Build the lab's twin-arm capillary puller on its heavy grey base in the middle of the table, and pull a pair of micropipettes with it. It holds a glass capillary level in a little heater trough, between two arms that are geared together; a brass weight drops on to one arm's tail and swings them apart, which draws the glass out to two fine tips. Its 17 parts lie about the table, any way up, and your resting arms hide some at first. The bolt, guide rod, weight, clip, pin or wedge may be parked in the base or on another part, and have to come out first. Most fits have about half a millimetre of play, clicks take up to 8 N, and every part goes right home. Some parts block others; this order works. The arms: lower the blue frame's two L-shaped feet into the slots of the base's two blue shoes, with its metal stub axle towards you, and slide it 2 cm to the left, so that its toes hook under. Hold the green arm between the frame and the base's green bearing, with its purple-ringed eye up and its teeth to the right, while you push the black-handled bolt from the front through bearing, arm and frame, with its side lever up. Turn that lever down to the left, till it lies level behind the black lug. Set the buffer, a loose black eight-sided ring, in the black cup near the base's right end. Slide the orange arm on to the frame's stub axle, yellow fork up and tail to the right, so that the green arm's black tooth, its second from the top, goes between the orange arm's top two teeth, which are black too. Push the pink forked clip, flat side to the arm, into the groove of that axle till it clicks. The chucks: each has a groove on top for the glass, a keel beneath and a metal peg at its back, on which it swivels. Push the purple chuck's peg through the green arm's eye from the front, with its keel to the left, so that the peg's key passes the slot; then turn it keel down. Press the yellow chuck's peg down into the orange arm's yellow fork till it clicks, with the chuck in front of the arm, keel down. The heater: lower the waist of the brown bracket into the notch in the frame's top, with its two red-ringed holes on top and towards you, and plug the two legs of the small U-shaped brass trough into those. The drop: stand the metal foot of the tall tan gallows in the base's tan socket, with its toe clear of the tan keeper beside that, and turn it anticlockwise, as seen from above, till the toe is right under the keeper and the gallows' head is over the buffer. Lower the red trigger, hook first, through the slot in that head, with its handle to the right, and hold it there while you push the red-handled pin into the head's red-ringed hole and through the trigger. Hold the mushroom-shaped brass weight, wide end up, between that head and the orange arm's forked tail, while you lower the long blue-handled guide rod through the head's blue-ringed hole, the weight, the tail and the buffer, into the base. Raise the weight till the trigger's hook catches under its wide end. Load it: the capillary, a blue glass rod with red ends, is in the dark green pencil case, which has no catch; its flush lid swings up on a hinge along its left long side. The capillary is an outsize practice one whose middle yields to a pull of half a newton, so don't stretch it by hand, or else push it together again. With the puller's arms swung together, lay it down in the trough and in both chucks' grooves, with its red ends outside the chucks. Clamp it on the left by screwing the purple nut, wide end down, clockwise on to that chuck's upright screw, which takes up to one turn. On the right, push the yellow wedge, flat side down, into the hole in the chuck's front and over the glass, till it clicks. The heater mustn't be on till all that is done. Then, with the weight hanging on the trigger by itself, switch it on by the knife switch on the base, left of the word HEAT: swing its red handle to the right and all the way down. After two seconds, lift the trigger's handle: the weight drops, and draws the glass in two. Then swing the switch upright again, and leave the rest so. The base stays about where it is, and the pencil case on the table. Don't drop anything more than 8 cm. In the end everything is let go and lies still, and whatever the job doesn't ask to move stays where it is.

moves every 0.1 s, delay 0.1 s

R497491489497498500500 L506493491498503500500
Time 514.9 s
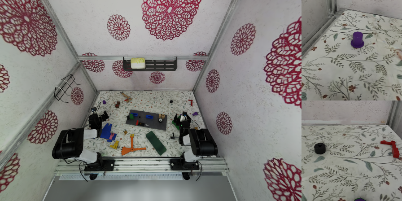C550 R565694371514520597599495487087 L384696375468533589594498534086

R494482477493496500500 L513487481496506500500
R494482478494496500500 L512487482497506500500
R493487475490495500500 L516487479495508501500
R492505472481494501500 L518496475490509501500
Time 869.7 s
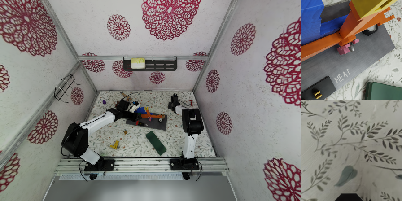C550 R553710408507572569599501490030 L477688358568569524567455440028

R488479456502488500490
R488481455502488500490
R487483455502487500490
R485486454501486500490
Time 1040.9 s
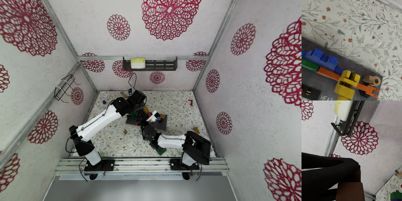C550 R482647353477485596534591522035 L480649363516571568591463518034

R500500500500500500464
R500500500500500500464
R500500500501500500478
R500499500501500501478
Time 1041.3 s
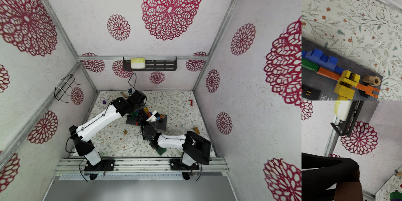C550 R482647353477485596534591522023 L480649363516571568591463518034

R500499500501500501478
hold
hold
hold
hold
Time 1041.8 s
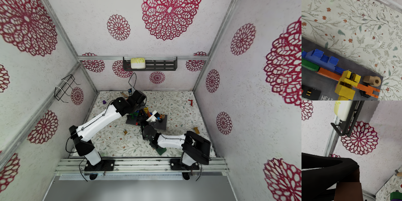C550 R482647353477485596534591522023 L480649363515571568591463518034

hold
L500500499500500499514
L500500499500500499512
L500500499500500499511
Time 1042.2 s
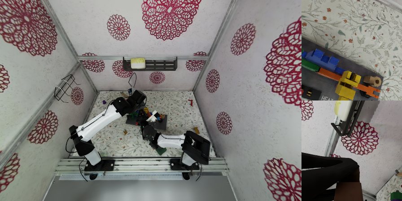C550 R482647353477485596534592522023 L480649363515571568591463518045

hold
hold
hold
hold
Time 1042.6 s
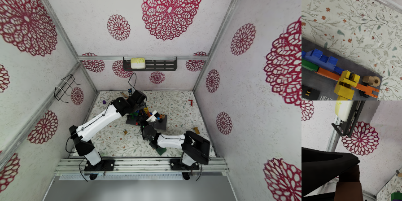C550 R482647353477484596533591523023 L480649363516571568591463518045

hold
hold
hold
L499498499
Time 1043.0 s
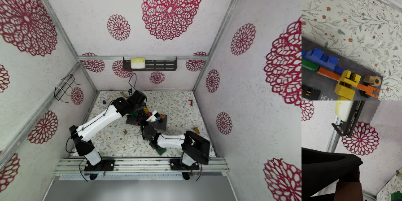C550 R482647353477484596533591523023 L480650363515572568591463518045

L499498499
L499497499
L500498500
L500498500
L500498500
L500498500
L500498499
L500498500
L500498500
L500498500
L500498499
L500498499
L500498500
L500498500
L499498500
L499498500
L499498500
L500498499
L500498499
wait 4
R497502507497503503490 L497490492
R494502513495506506490 L495482484
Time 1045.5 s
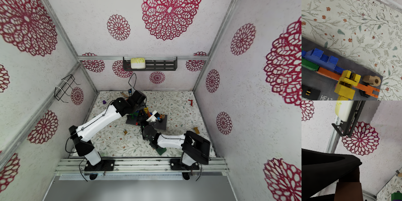C550 R482647353477484596533592523023 L480650363516571568591463518045

R490504523492510510490 L493475477
R487507531490514514490 L490470475
R488513534489517515490 L487472482501503503500
R489519534489518515490 L488476489501507504500
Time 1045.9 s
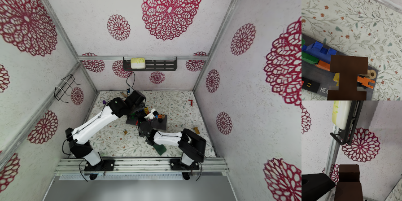C550 R479645360489488599521597514023 L479641356518570569591461516045

R491521533490519516490 L490483496502514507500
R495520532492520517490 L491486503503520509500
R498521527494520516490 L490487508504524510500
R500523522495519514490 L491486512505526510500
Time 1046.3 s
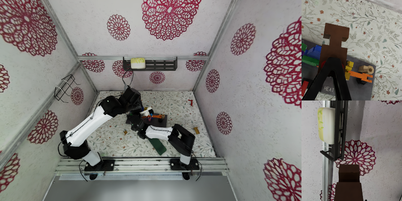C550 R475648369503494600508599506023 L476636355523569568593464505045

R502531514496514508490 L495486512506528510500
R502538508497510504490 L498485511507530509500
R503543504498507501490 L498488511507531508500
R502546503499505500490 L499491511507531508500
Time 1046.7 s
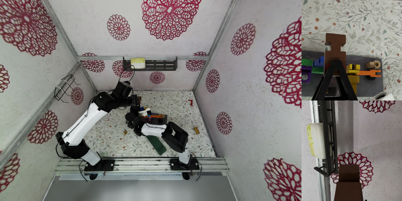C550 R475654373514497599499600503023 L472633360532570564594473482045

R503545502499504500490 L499493510508532508500
R502542501499504501490 L501495509508532507500
R502528501500504501490 L501499510508532507500
R503518500500504501490 L501502512508532507500
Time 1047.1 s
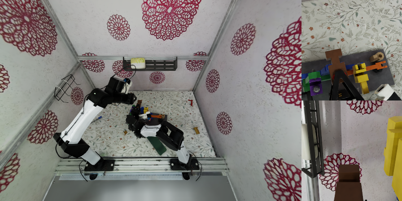C550 R475666374515499599500600501023 L468631363543570558588481457045

R503512500500504501490 L502506513508532508500
R503511500500504500490 L502512514507532508500
R503512500499503499490 L501519513505532509500
R503512500499503499490 L499523512504532509500
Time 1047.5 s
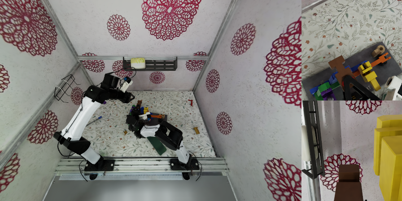C550 R475666374515498599497600503023 L466632367553569549573492432045

R503513500499503498490 L499525511505532508500
R502513500499503498490 L499527510505532508500
R502513500499503498490 L498529510505532507500
R502513500498503498490 L498532511504532507500
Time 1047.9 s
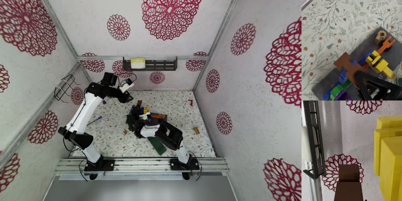C550 R475666374515497599496600503023 L463638371559572538552502415045

R502514500498503497490 L496535510504531507500
R502514500498503497490 L497534509504529506500
R502514500498503497490 L498527504503524504500
R502514500498503497490 L499523504502521503500
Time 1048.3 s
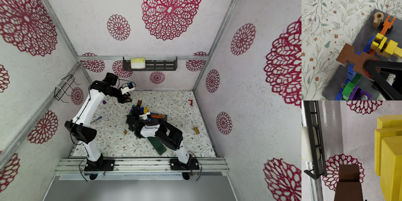C550 R475666374515497599496600503023 L461647375560575526529510405045

R502514500498503497490 L500520503501518502500
R502514500498503497490 L500520504500515501500
R502514500498503497490 L499521503499513501500
R502513500498503497490 L499518502498510500500
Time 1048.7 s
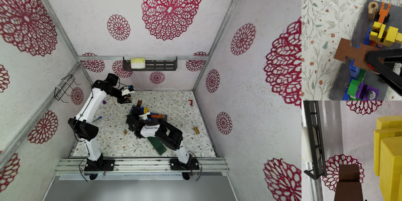C550 R475666374516497599496600503023 L461651376561576522517515403045

R501511500498502497490 L500517502497509500500
R501506500 L500518503497508499500
R500502499 L500519503496508499500
R500502499 L499518503496508499500
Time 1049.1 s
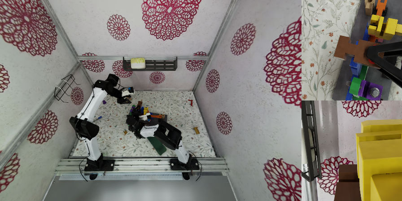C550 R476669374517498598499600502023 L460653377561577519510517402045

L500517502495506499500
L501513501495505499500
L502510500496503498500
L502507500496503498500
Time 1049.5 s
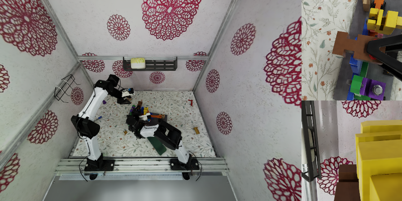C550 R476669374518498598499600502023 L460655378560578517505517402045

L502508500495502498500
L502508500495502497500
L502508500495502497500
L502509500495502498500
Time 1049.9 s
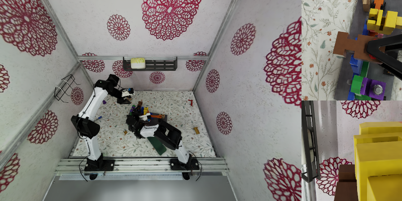C550 R476669374518499598499600502023 L460655378560578517505518402045

L502509500495502498500
L502509500495502498500
L502509500495501498500
L502509500495501498500
L502509500495501498500
L502509500495502498500
L502509500495502498500
L501509500495501498500
L501507500496501498500
L501506500496501498500
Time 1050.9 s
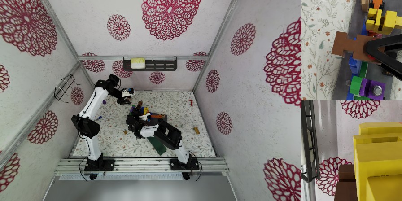C550 R476669374518499598500600501023 L460656377561578516504517401045

L501506500496501498500
L501506500496501498500
L501506500496501498500
L501506500496501498500
L500505500497501498500
L500503500
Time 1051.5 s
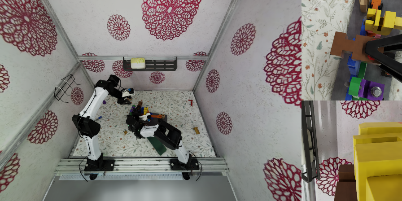C550 R476669374518499598500600501023 L460657378562577513504514401045

hold
hold
hold
hold
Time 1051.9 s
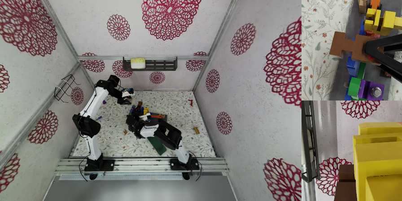C550 R476669374518499598500600501023 L460657378563577513504514401045

R500504500
R499507500500501500490
R499507500
R500506499
R500503499501501501490
hold
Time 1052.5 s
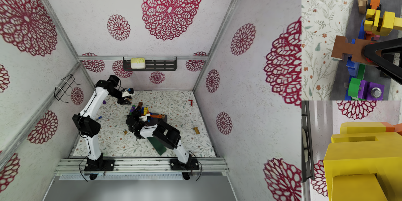C550 R476673374519499598502600500023 L460657378563577513504514401045

R500501499
R500500499
R500500499
R500500498
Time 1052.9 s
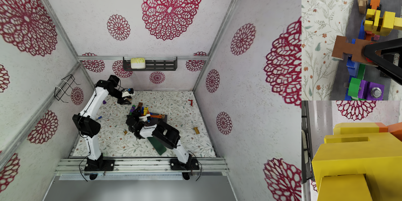C550 R476673374520499598501600501023 L460657378563577513504514401045

R499501498
R499502498500501500490
R499502498
R499502498
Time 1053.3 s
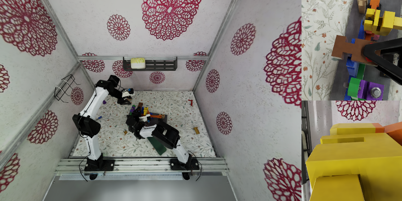C550 R476674374520499598501600501023 L460658378563577513504513401045

R498501498
R498501498
R498501498
R498500498
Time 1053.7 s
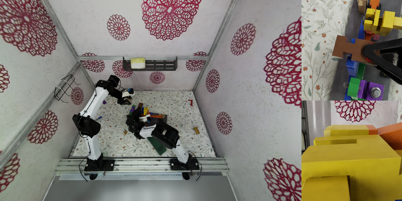C550 R476675374521499598501600501023 L460658378563577513504513401045

R498499498
R498499498
R498499498
R498499498
R499498499
hold
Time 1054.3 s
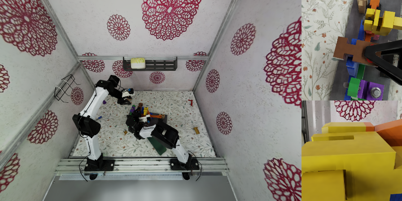C550 R476675374520499598501600501023 L460658378563577513504513401045

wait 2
R500500500500500499490
hold
R500502500
R500503500
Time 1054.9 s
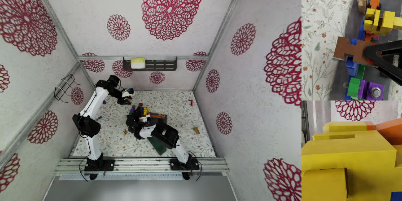C550 R476675374520499598500600501023 L460658378563577513504513401045

R500504500
R500504500
R500504500
R500504500
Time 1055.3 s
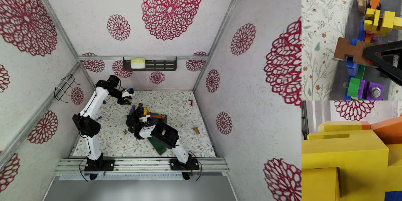C550 R476676374521499598500600501023 L460658378563577513504513401045

R500504500
R500504500
R500505500
R500505499
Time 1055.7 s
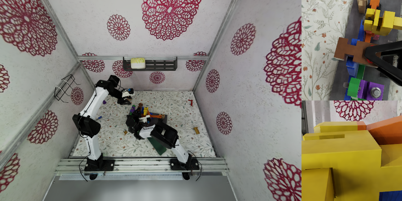C550 R476676374521499598499600502023 L460658378563577513504513401045

R500505500
R500504500499499497490
R500504500499499497490
R500504500499499497490
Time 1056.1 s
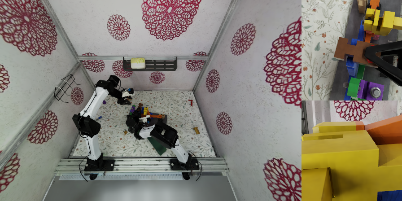C550 R476676374521498598499600502023 L460658378563577513504513401045

R500505499499499497490
R500505500499499497490
R500505500498499497490
R500505500498499497490
R500505500498499496490
R500504500498499496490
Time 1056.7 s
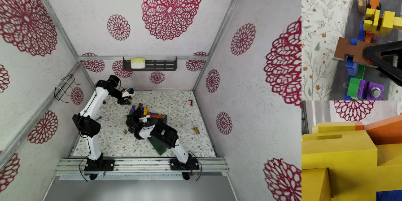C550 R476676374521498598499600502023 L460658378563577513504513401045

R500504500498499496490
R500504500499499496490
R500504500499499496490
R500504500499499496490
R500504499498499497490
R500504499498499497490
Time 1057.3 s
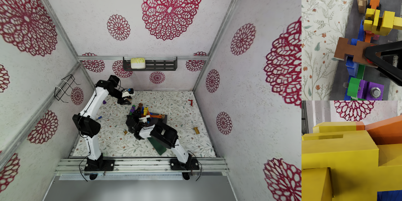C550 R476676374521498598499600502023 L460658378563577513504513401045

R500504500498499497490
R500504500499499497490
R499503500499499497490
R499503500499499497490
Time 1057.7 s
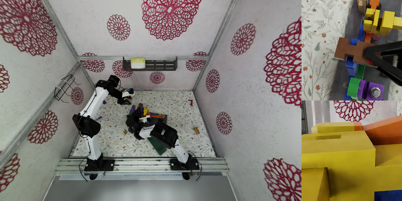C550 R476676374521498598499600502023 L460658378563577513504513401045

R500503500499499497490
R499504500499499497490
R499503500499499497490
R500503500499499497490
R500503500499499497490
R499504500498499497490
R499505500498499496490
R500506500498499495490
R499506499498499495490
R500506500498499495490
R501505500498499496490
R501506499498499495490
R501506499498500495490
R500506498498499495490
R499505498498499495490
R497505498497498496490
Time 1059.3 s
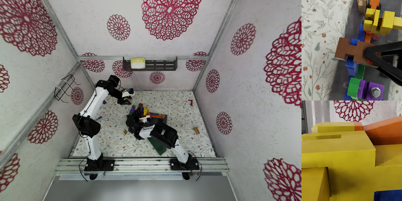C550 R476676374521499598500600501023 L460658378563577513504513401045

R495504499497497496490
R495504500497497497490
R496503502498497497490
R499503503498498497490
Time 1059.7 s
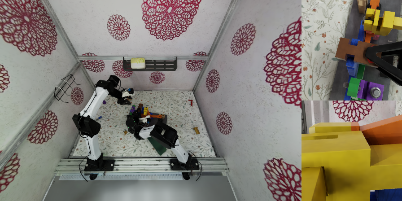C550 R476677374522499598500600501023 L460658378563577513504513401045

R501503504498499496490
R503503504498500496490
R505504503499501496490
R505504502499501496490
R505504500499501495490
R503504499499500495490
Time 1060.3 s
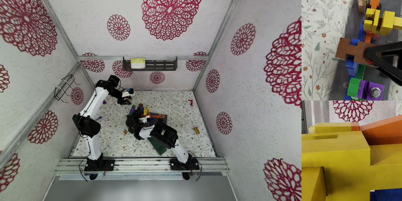C550 R476677374522499598500600501023 L460658378563577513504513401045

R501504497498499495490
R499504497498499495490
R498504498498498496490
R496503499498498496490
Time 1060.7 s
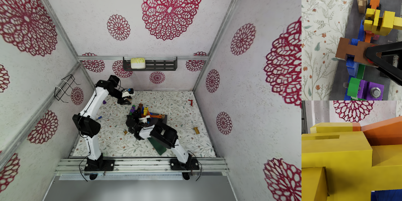C550 R476677373522499598501600501023 L460658378563577513504513401045

R495503499497497497490
R496503501497497497490
R497502502498498497490
R500502502498499496490
R502502503498500496490
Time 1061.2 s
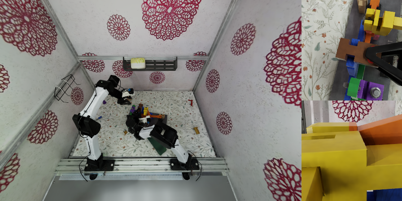C550 R476677373522499598500600501023 L460658378563577513504513401045

R502502502498500496490
R502502501498499496490
R501502501498499496490
R501502502498499496490
R501502502498499496490
R501502502498499496490
R501502501498499496490
R501502501498499496490
R501502501499499496490
R501501501499499496490
R501501501499499497490
hold
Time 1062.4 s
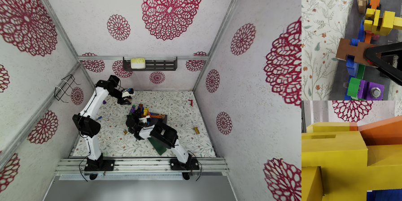C550 R476677374522499598502600501023 L460658378563577513504513401045

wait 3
R501504500
R500507500
R500506501500500500490
R500508501
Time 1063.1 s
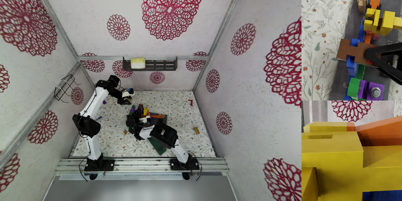C550 R476678373521499598503600500023 L460658378563577513504513401045

R500511501501500502490
R500511500
R500508500
R500505500
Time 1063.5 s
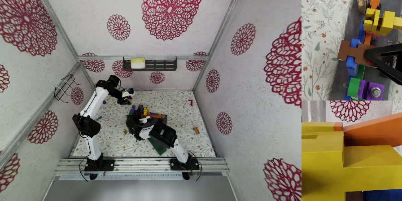C550 R476680373521499598502600500023 L460658378563577513504513401045

R500503501
R500503501
R500503501
R500503500
R500504500
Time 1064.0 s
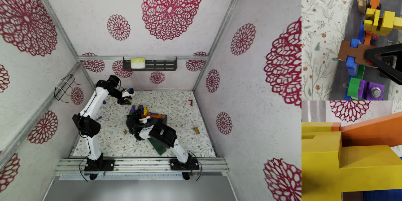C550 R476680373521499598502600501023 L460658378563577513504513401045

R500503500
R500503500
R500502500
R500502500
R500502501
R500502500
R500502500
R500502500
R500502500
R500502500
R500502500
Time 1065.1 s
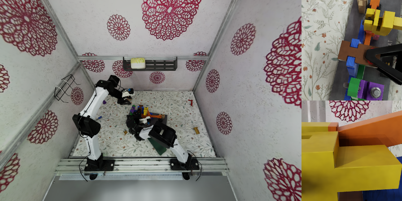C550 R476681373521499598501600501023 L460658378563577513504513401045

hold
hold
hold
hold
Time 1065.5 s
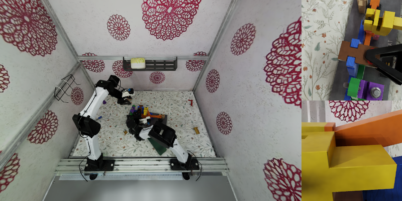C550 R476681374521499598501600501023 L460658378563577513504513401045

R500503500499500499490
R500505500499500498490
R501507500498500497490
R501510500498500496490
R501512500497500495490
R501514500496500494490
R501514500496500493490
R501514500496500493490
R501514499496500493490
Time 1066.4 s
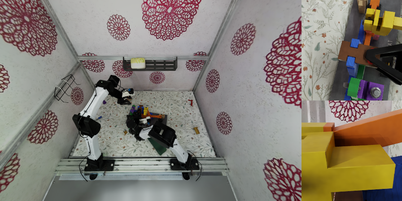C550 R476681374521499598501600501023 L460658378563577513504513401045

R501514499496500493490
R501510500497500495490
R501506500498500497490
R500502500499500498490
R499499500500500500490
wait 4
R500499500500500499514
R500499500500500499511
R500499500500500500509
hold
hold
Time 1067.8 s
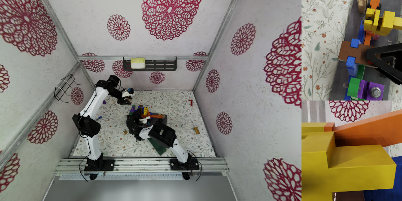C550 R476681373521499598501600501033 L460658378563577513504513401045

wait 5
R496500488
R493500476
R493497468
R495492463
R504474474
R512456485501503502500
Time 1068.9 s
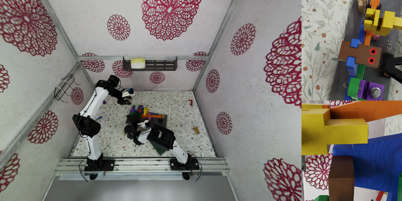C550 R472683363518499598504600500033 L460658378563577513504513401045

R513455494501503503500
R514453496501503502500
R514458497
R513466498499502498500
